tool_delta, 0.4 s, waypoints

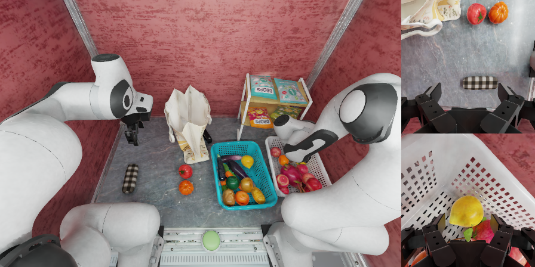R 552 804 501, 58 81 -7, 48 -42 -77, 68. L -243 552 445, 1 100 1, 3 1 -100, 85. Camera 870, 1 77 64, 100 -1 0

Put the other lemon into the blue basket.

R502498529500501500501
